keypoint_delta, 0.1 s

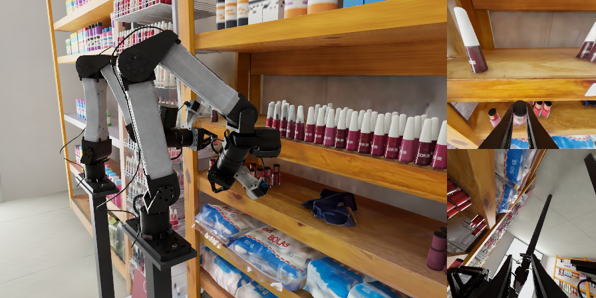R -14 295 820, -28 77 57, -44 43 -79, 31. L -37 203 1022, 80 10 59, 59 0 -81, 21. Camera 379, 0 23 97, 100 0 0

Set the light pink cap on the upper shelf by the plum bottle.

R507512514514510496526519482 L501460497488503517503501495
